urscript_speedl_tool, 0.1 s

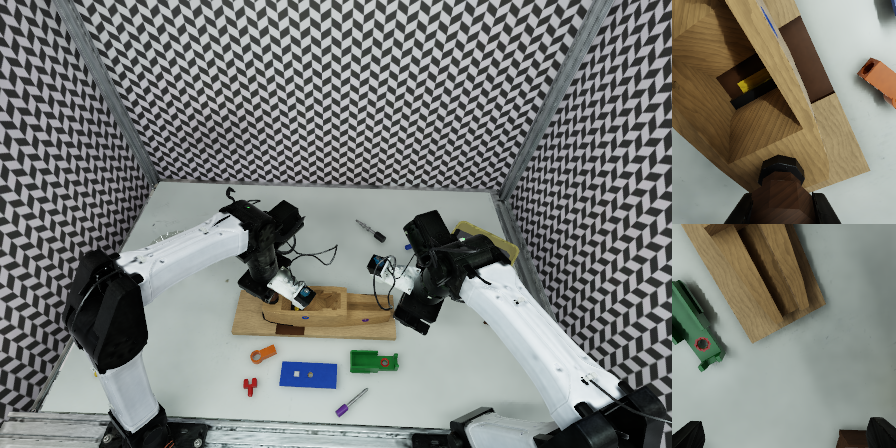R 163 641 342, -9 97 24, 47 -17 86, 91. L -140 705 397, 0 100 1, -50 1 -86, 31. Camera 817, 1 76 65, 100 -1 0

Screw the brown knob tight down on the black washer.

speedl(in_tool([0.000, 0.000, 0.000, 0.00, 0.00, 0.00]), a=5) # right
rq_move(8) # right
speedl(in_tool([-0.004, -0.005, 0.001, -0.05, 0.05, 1.43]), a=5) # left
rq_move(255) # left
